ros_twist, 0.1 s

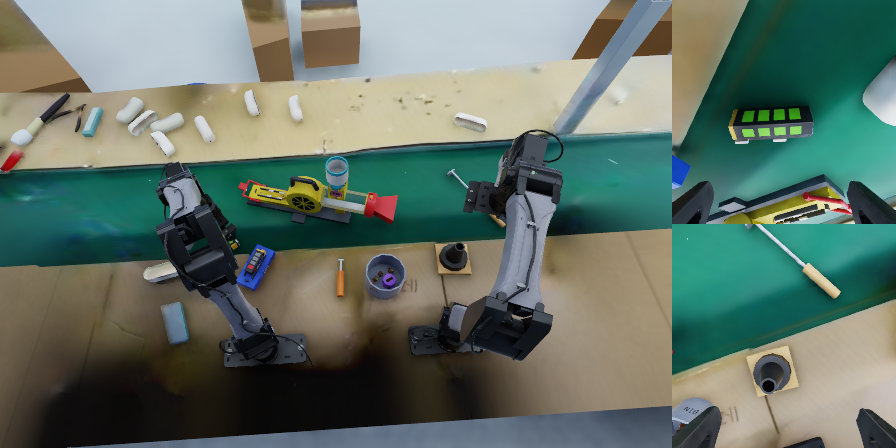R 235 -319 233, 34 -13 -93, -34 -94 0, 91. L 331 351 58, 16 -15 -97, 79 61 3, 89. Camera -193 49 982, 48 -1 -88, -6 -100 -2

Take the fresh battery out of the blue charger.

right_twist: {linear: {x: 0.000, y: 0.000, z: 0.000}, angular: {x: 0.00, y: 0.00, z: 0.00}}
right_gripper: {position: 0.092}
left_twist: {linear: {x: 0.000, y: 0.000, z: 0.000}, angular: {x: -0.03, y: -0.02, z: -0.02}}
left_gripper: {position: 0.089}
